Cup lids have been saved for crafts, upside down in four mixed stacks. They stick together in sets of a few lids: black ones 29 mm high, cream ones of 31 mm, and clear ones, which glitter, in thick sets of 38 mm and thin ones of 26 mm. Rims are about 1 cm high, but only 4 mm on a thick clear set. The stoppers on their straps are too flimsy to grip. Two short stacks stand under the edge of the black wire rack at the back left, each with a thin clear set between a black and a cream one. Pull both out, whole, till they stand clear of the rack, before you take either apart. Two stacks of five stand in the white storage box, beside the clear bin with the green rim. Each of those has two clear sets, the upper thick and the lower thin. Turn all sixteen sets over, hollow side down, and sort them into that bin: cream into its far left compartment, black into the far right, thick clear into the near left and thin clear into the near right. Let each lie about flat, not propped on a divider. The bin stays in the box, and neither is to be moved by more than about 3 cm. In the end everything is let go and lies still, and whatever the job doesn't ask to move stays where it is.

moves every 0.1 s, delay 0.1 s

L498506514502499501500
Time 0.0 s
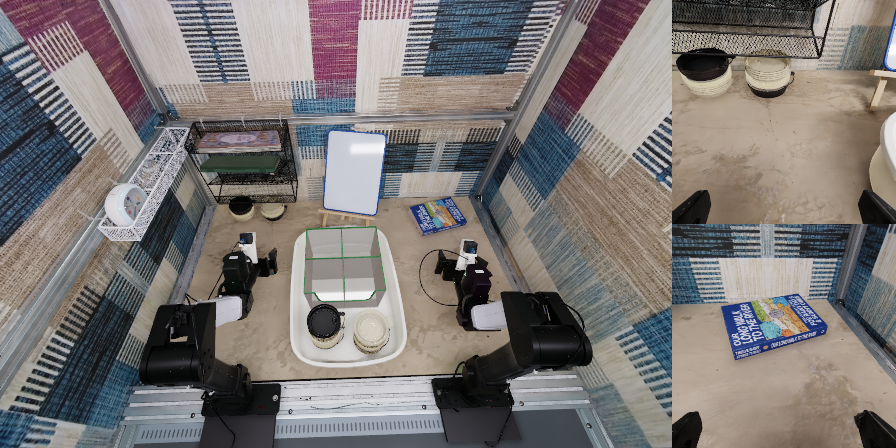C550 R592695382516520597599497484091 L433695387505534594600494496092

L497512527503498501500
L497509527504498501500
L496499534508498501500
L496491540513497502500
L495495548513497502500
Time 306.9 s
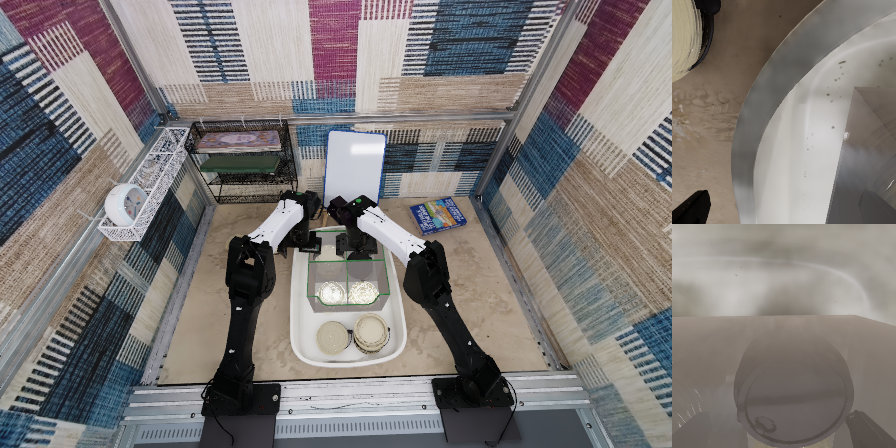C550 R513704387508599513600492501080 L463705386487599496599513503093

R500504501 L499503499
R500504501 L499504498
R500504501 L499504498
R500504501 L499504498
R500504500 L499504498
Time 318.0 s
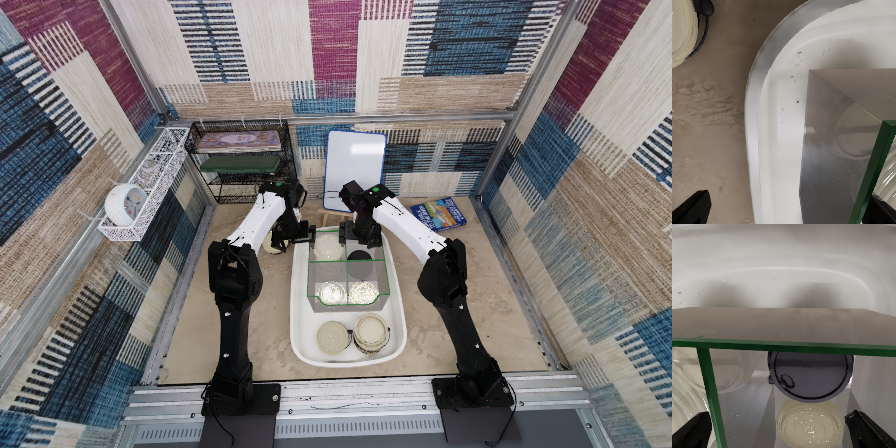C550 R512689388487598515599513499080 L464692385512599499599488505092

R498490495502500500500 L503488498
R498486494503500500500 L503484497503500499500
R498485494503500499500 L503483497504500499500
R499485493503501499500 L503483496504499499500
R499487491503501498500 L503485494503499500500
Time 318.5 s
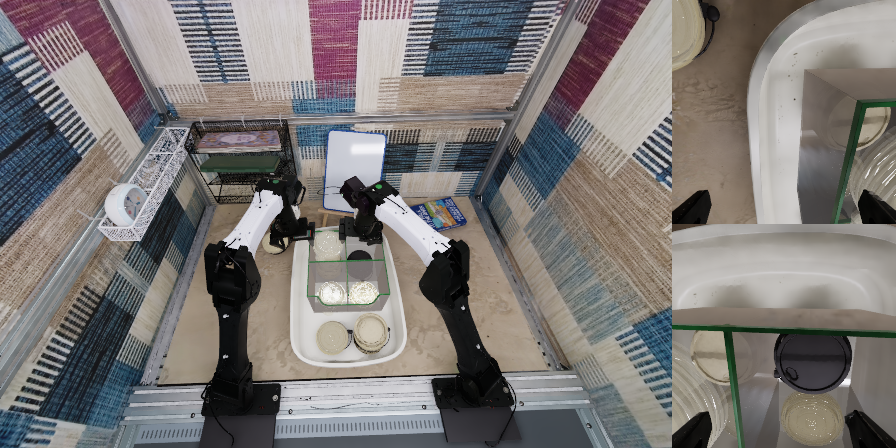C550 R511684388485597517599515500080 L464688385513599503599487504092

R499488489502501498500 L504488492502499500500
R500491486501501497500 L504492489
R500495483499501497500 L504495487
R500499480497501497500 L505499484
R500501479496501497500 L505502483498500501500
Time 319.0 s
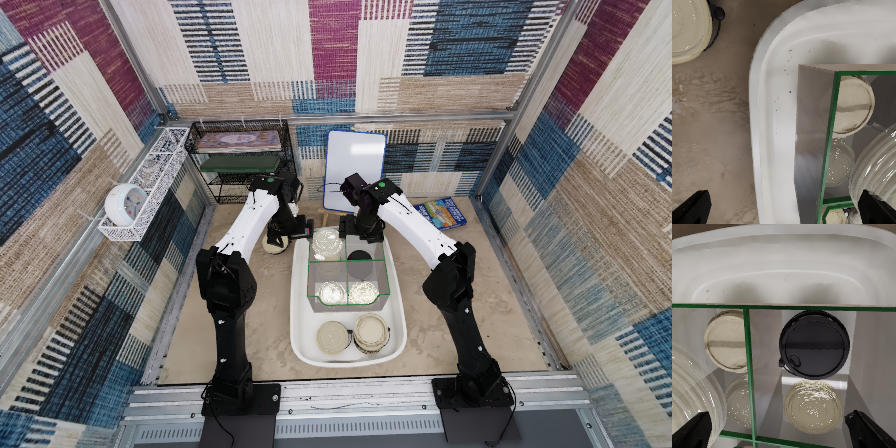C550 R511679384484597519599516500080 L464682381514599506599486505092

R500503477495500497500 L505503481497501501500
R500503476495500498500 L505503481497501501500
R500504474495501498500 L505504480497501501500
R499504473495501499500 L504503478497501501500
R498503474496501499500 L504503478497500500500
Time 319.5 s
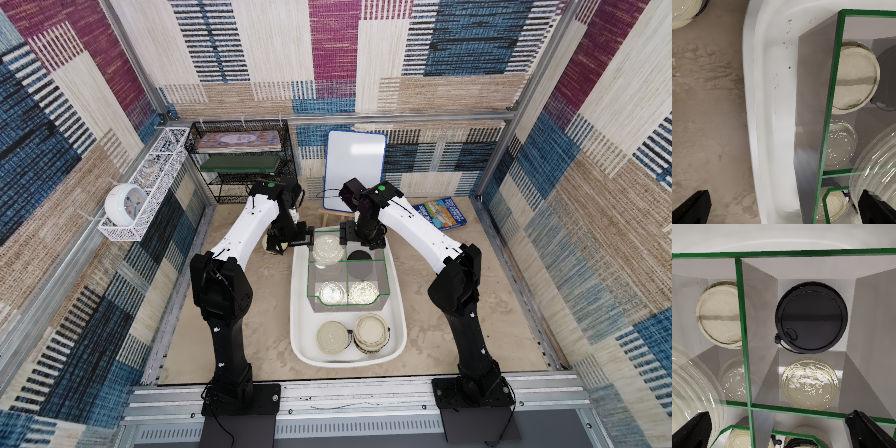C550 R512678376487598514599513501080 L465682373513599502599487504092

R497503475 L503503479497500500500
R497504477 L503503479496499500500
R497504478 L503504480496499500500
R497504480 L503504481497499500500
R496503482 L503504482
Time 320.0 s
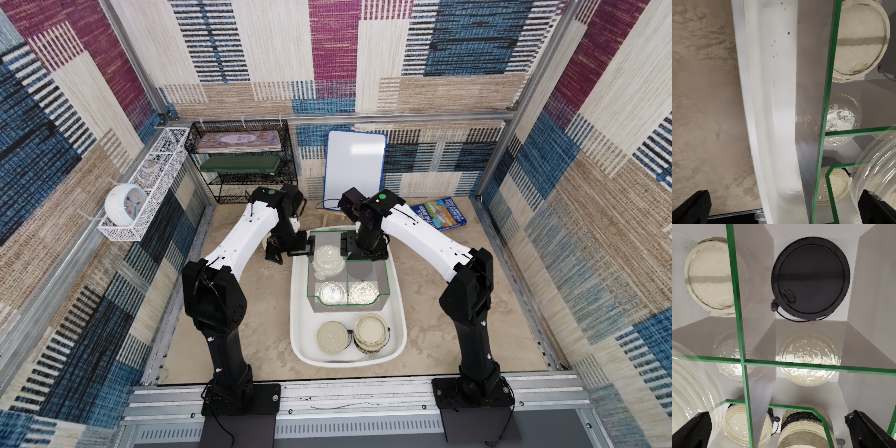C550 R513678366488599511599512501080 L466681364513599498599487502092

R496503489 L502503489
R496504492 L503504492
R496505495 L503505494
R496506494 L503506494
R496505495 L503505495
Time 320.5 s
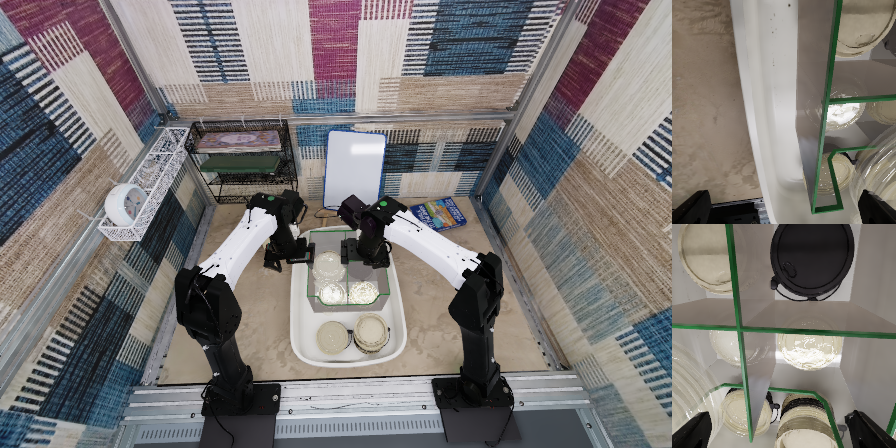C550 R513678361488599510599512501080 L466681359512599497599488502092

R496504496502502501500 L503505496
R496504498503502501500 L503505498
R496505500503502501500 L503506500
R496506501503502501500 L503507501
R496506503503502501500 L503507503502498499500
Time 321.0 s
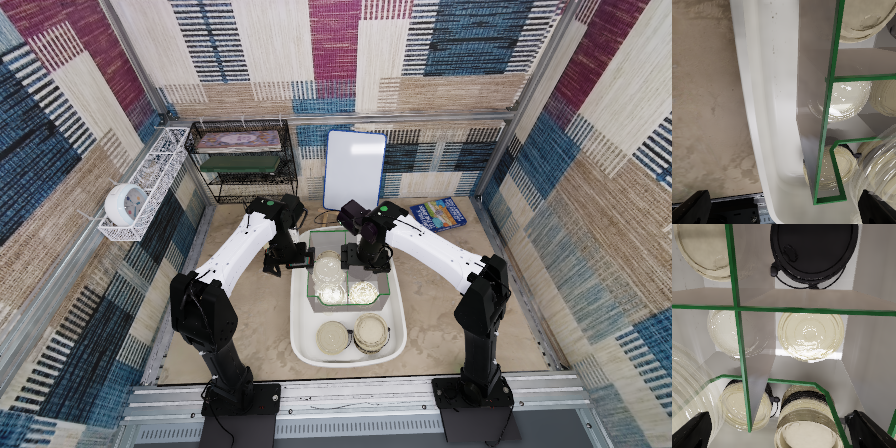C550 R513678357488599510599512501080 L466681355512599496599488502092

R496505504503502501500 L503506504
R496503505503502501500 L503505506
R496503506503502501500 L503504506
R496503506503502501500 L503504506
R496503506503502501500 L503504506
R496503506503502501500 L503504506
R496503506503502501500 L503504506
R496503506503502501500 L503504506
R496503506503502501500 L503504506
R496503505503502501500 L503504506
R496503506503502501500 L503504506
R496503506503502501500 L503504507
R495505507503502501500 L503507507
R495507508503502501500 L502509508
R494510508503502501500 L502512509
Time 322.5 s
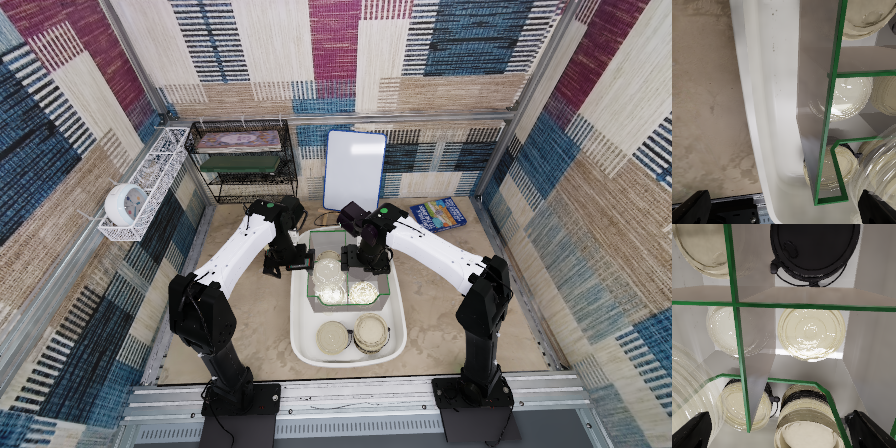C550 R513679357487599510599512501080 L466682355512599497599488503092

R494513508503502501500 L502514509
R494516508503502501500 L502517509
R494517509503502501500 L502518509
R494518508503502501500 L502519509502498499500
R494518508504502501500 L502519509502498499500
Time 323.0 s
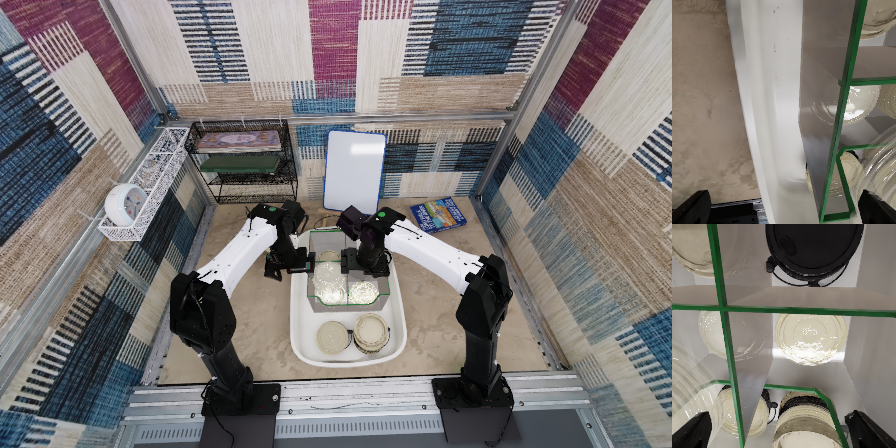C550 R513684357488599509599512501080 L466687355512599496599488503092

R494519508503502500500 L502520508502498499500
R494519508503502499500 L502521508503498498500
R494518507503502499500 L502521508503498499500
R494522507503502498500 L502521508503498499500
R494524508503502497500 L503519510503498500500
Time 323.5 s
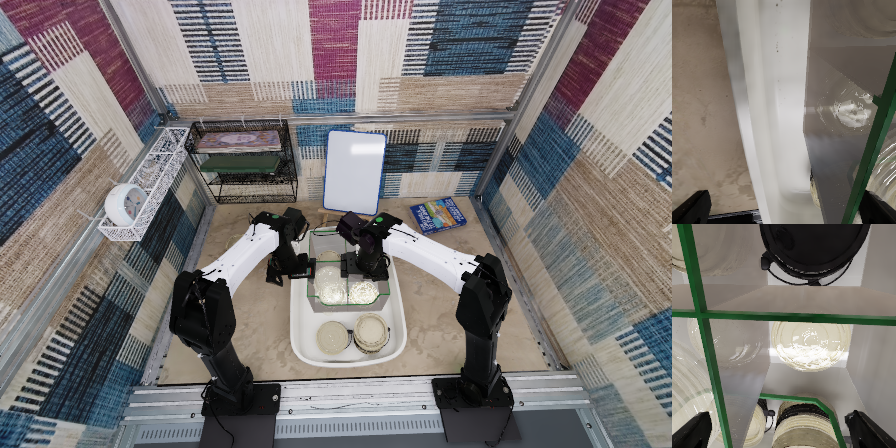C550 R513688356489599509599511501080 L466693354512599495599488503092

R495525509503502496500 L503520510503498501500
R495527509503501495500 L502520510503498502500
R495529508502501495500 L502521510503498504500
R494530508502501495500 L502521510503499505500
R495529509502501495500 L502522511503499505500
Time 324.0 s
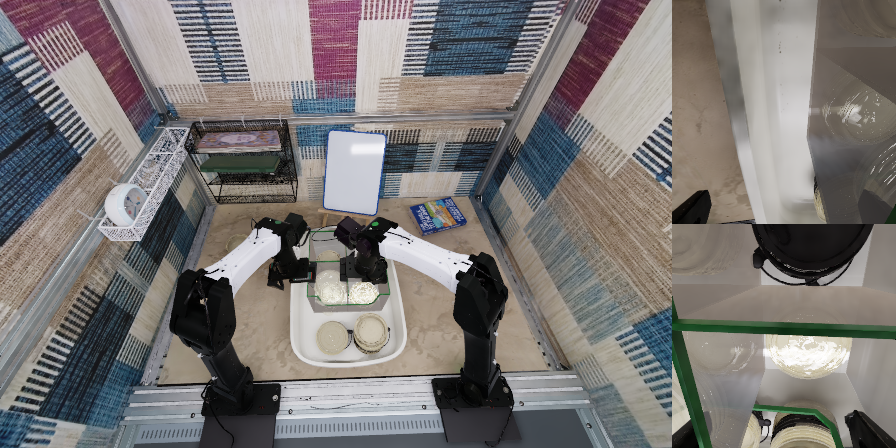C550 R513692356492599508600508501080 L466697353510599495599490503092

R495528509502502495500 L502522511503499505500
R494527509502502495500 L502522511502498505500
R494525509503502495500 L501521511502498506500
R494523509503501495500 L501520511502498506500
R494520509503501496500 L502518511502498505500
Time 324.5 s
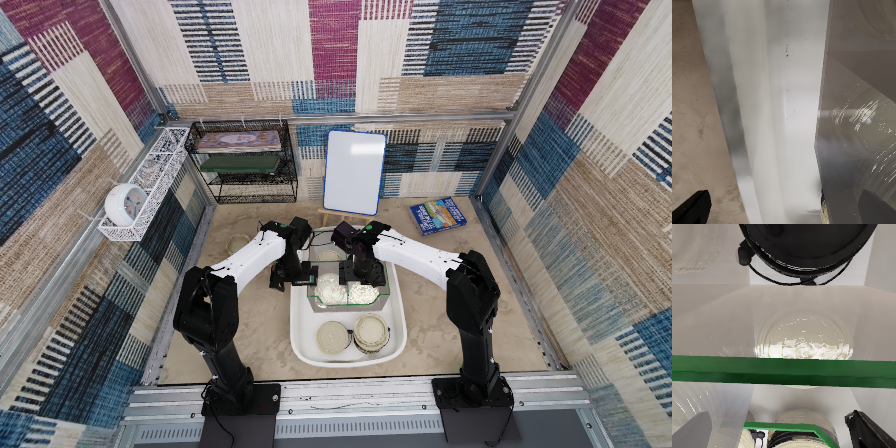C550 R513697356497600506600503501080 L466701353505600496600495503092

R494517508503501497500 L501516510502498504500
R493515508503501498500 L501514509502498503500
R493513508503501499500 L501513509502499503500
R493513507503501499500 L501513509502499502500
R493512507503501499500 L501513509502499502500
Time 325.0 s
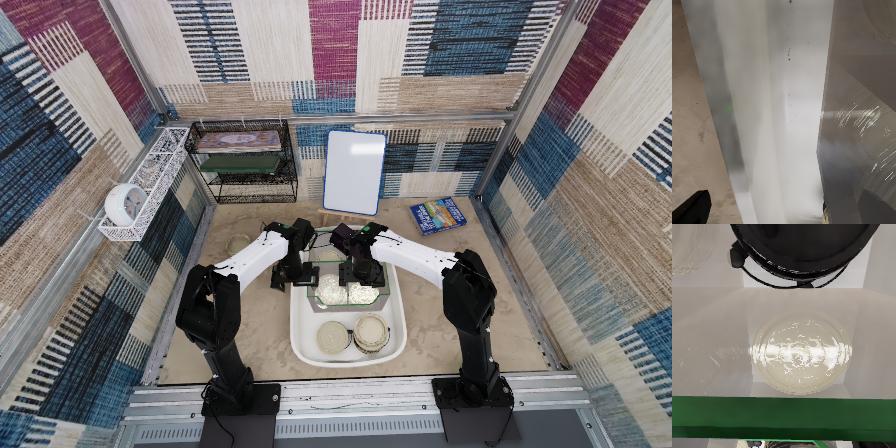C550 R513699356499600506600501501080 L466702354503600496600497503092

R496512507503501498500 L498512509502498503500
R498512507503501498500 L495512508502499503500
R501511507503501498500 L492511508502499504500
R504511507503501497500 L490510508502499504500
R504510507503501497500 L490509508502498504500
R504509507503501497500 L490508508501498504500
R504509506503501497500 L490508508501499504500
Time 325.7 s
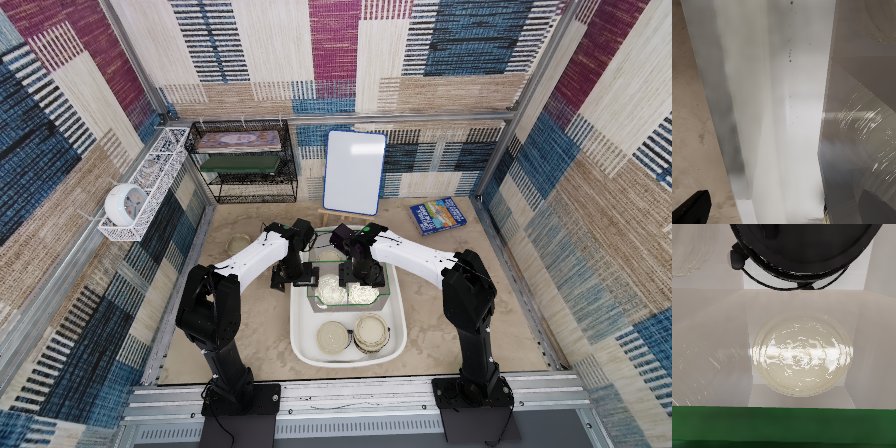C550 R513699356499600507600501501080 L466702354503600496600497503092

R504509506503501497500 L491508508501499504500
R504504506503501497500 L491504508501499504500
R504498506502501497500 L491499507501499504500
R505490505502501497500 L492492507501499504500
R505483505502501497500 L492485507501499504500
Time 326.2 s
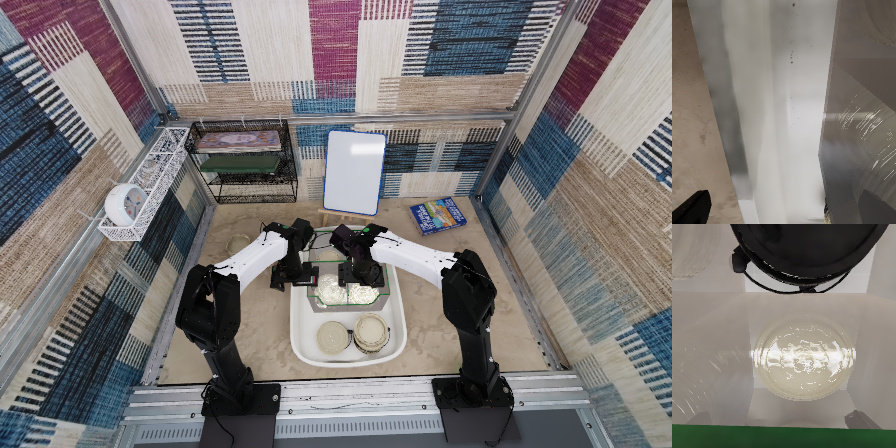C550 R513700357499600508600501501080 L465702354503600496600497503092

R506476504502501496500 L492479507501499504500
R506472503501501496500 L492476506501499504500
R506479502500501497500 L492483504501499503500
R506488500500501497500 L492492503500499503500
R505497499499501497500 L492498502500499503500
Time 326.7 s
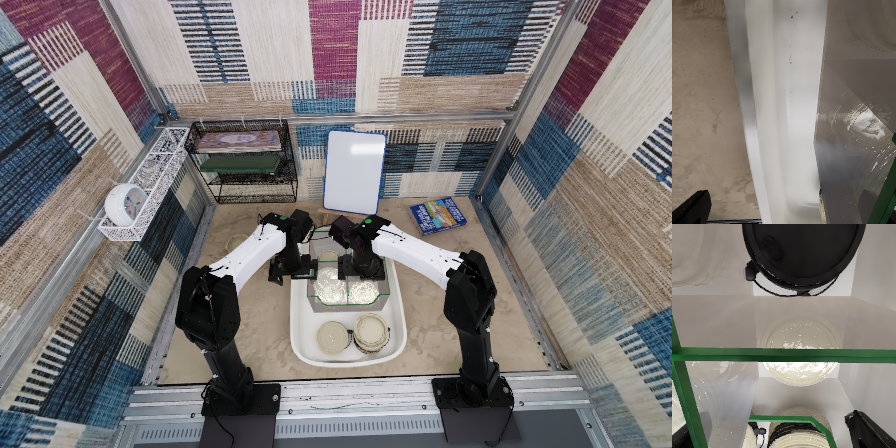C550 R513692358499599510600501501080 L465695356502600497600498503092

R506499499499501497500 L493498502501499503500
R506499500499501497500 L493498503501499503500
R506499500499501497500 L493499503501499503500
R506499499499501497500 L493499503501499503500
R506501499499501497500 L493499502501499503500
R506503499499501497500 L494499502501499503500
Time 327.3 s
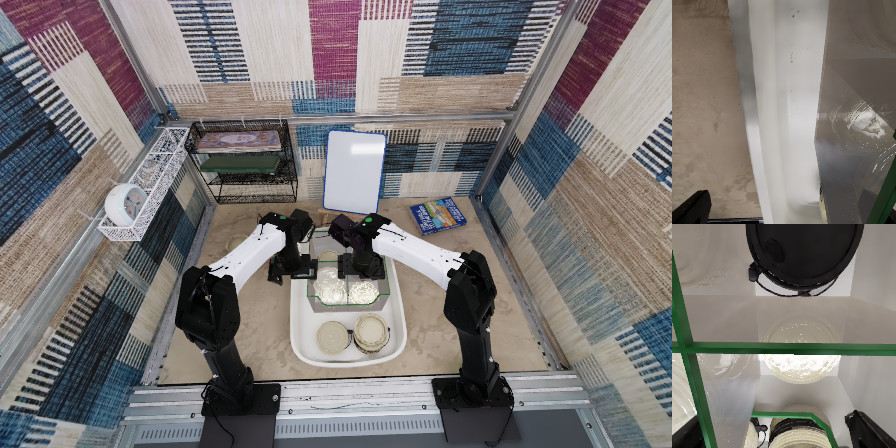C550 R512691358499599510600501501080 L465694356502600497600498503092

R506503499499501497500 L494500502501500503500
R506503499499501497500 L495500502
R506503499499500497500 L495500502
R506503498499500497500 L495501501
R506503499499500497500 L495501501
R506503499499500497500 L496501500
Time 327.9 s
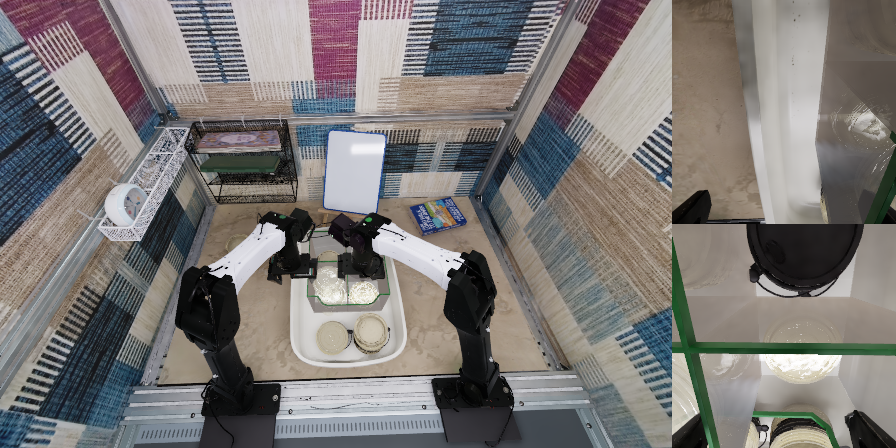C550 R512691359499599510600501500080 L465694356502600498600498503092

R506503498499500497500 L496501500
R505502498 L497501500
R505501498 L498501500
R505501499 L498501499
R504501499 L498501499
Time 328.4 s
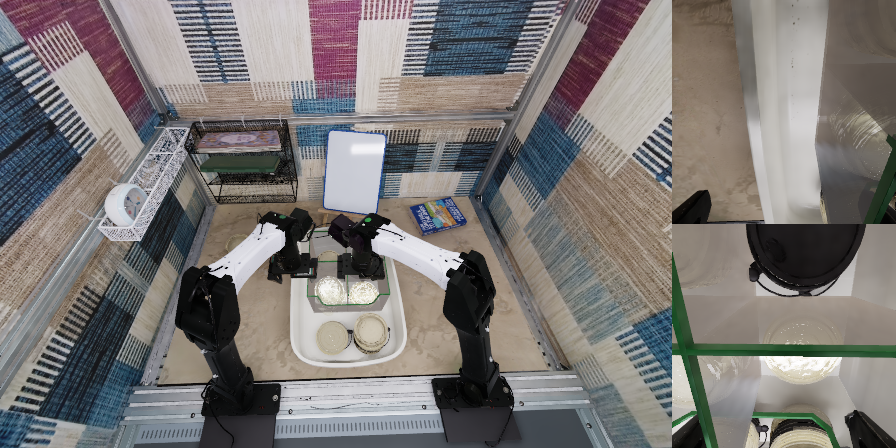C550 R512691358499600510600501501080 L465694357502600498600498503092

R504501499 L498501499
R504501499 L498501499
R504501499 L498501499
R503501500 L499501498
R502501500 L499501498
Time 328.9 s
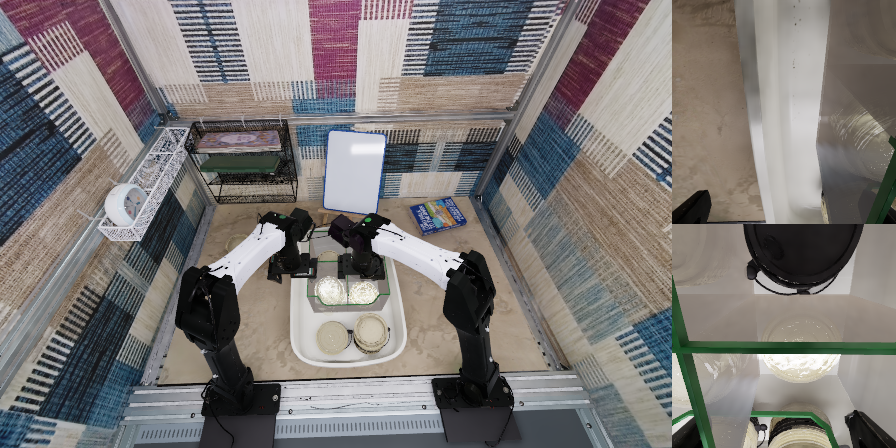C550 R513691358499600509600501501080 L465694357501600499600499503092

R502501501 L499501498
R502501501
hold
R501489501 L500489498
R501477500 L500477499
R500464501 L500465500
R501458500 L500460500
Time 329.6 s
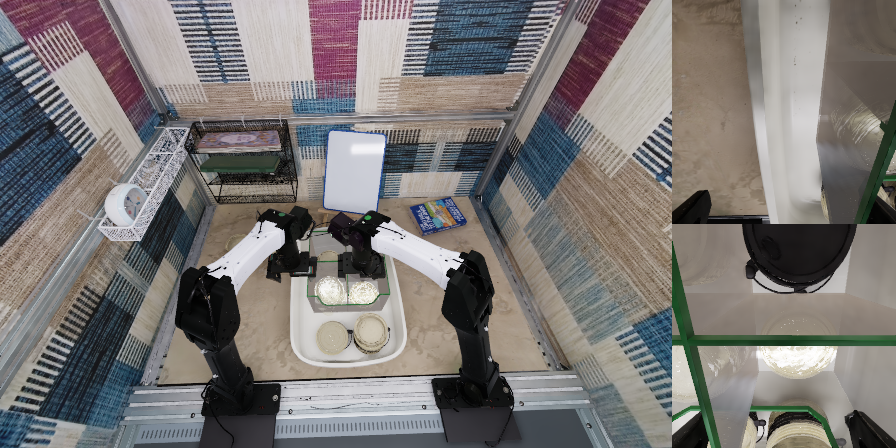C550 R513688358500600510600500500080 L465690357501600499600499503092

R507459499503495503513 L491465506503499501500
R512464498506491505513 L483470513506499502500
R517468498508488507507 L475481523508499503500
R518463502511487511500 L471487531510499502500
R516460507513487513500 L470492536511500502500
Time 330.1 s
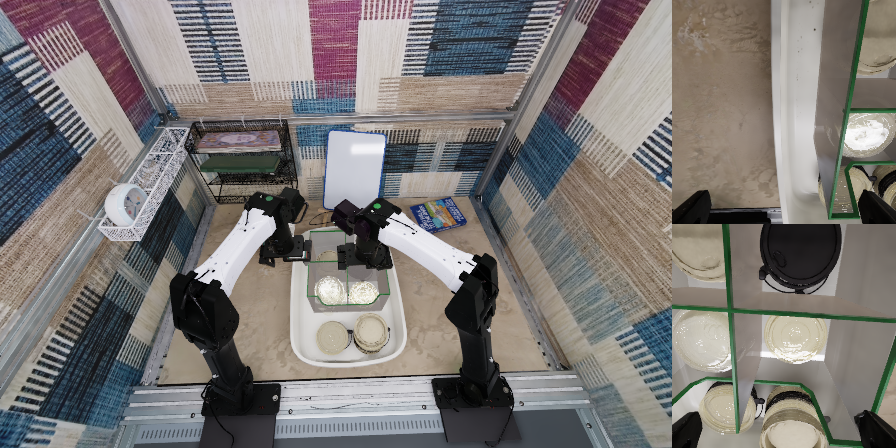C550 R516675358495599514600503509091 L459676363501600508600499505092

R512462511514486515500 L472496540512501502460
R510466511513485515500 L474498545513502501460
R510468511513485515500 L475501548514502501460
R510467512513485515500 L475503549514502501473
R509466512514484515500 L475504550514502501482
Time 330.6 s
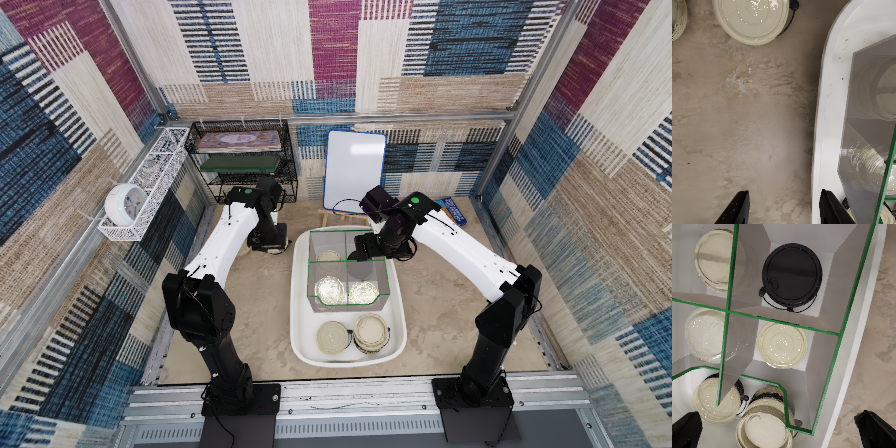C550 R525666361483596524597512521091 L448676374499598519600500506038

R509465511514484516500 L475504551514502501495
R510466511514483516500 L475506552514502500500
R510466512515483516500 L475508552514502500500
R510465512515482516500 L476509552514502500500
R508466512516482516500 L478512552514502500500
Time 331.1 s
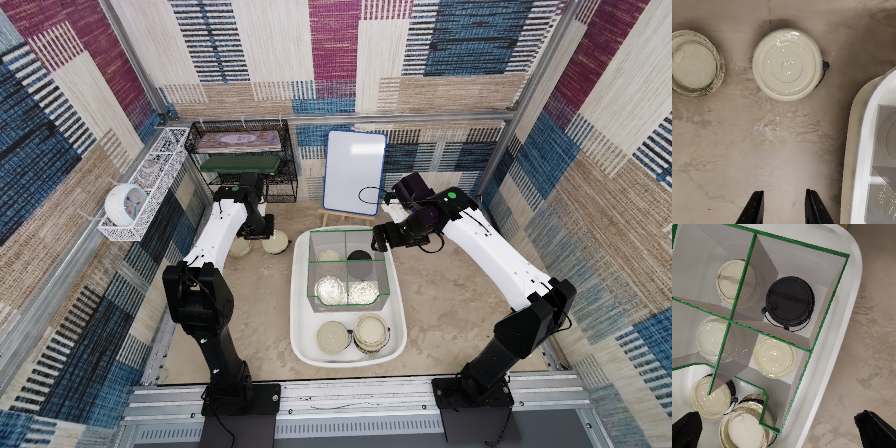C550 R535657366466589531591522536091 L435680390496595531600502506027

R508466512516482516500 L479514552515502499500
R508466511516482516500 L479515551515502499500
R507466512517481516500 L481522548513502499500
R505467512517481515500 L485527542511502499500
R501468510517482515500 L489530536509503498500
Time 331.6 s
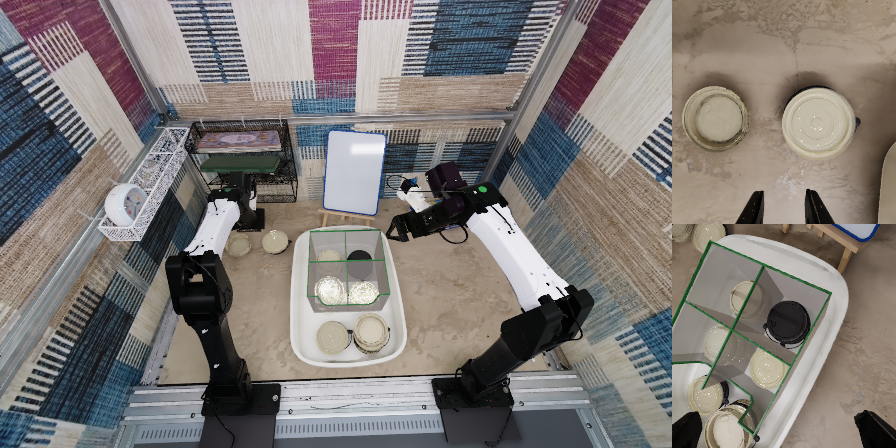C550 R543652372452581534583528548091 L427686403495591541600503507027

R498469508516484513500 L492527530508502498500
R493473509515486512500 L495521526508502498500
R491477510513488511500 L497518522507502498500
R489480511512490510500 L500516518506502498500
R490483511511491509500 L500516515505501498500
